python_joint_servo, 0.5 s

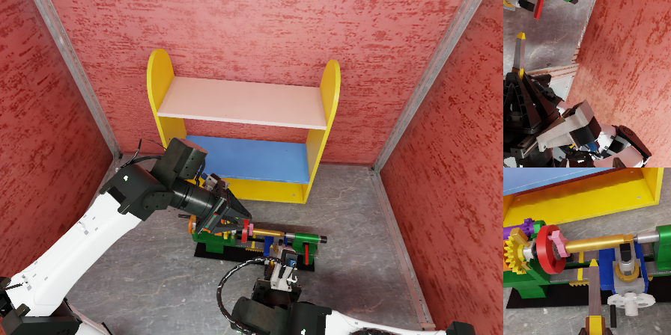R joints 78 67 50 -45 58 73, 189 -93 214, 88 7 -47, -4 -97 -22, 11. L joints -38 92 108 -64 43 -76, 231 -18 375, -2 -84 -54, 37 -51 78, 28. Camera -60 -33 882, 66 0 -75, 4 -100 3
right.servo_j([1.364, 1.167, 0.870, -0.785, 1.007, 1.276])
right.gripper.move(0.011)
left.servo_j([-0.657, 1.601, 1.885, -1.114, 0.744, -1.320])
left.gripper.move(0.028)

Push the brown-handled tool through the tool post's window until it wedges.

right.servo_j([1.409, 1.302, 0.666, -0.612, 1.137, 1.279])
right.gripper.move(0.000)
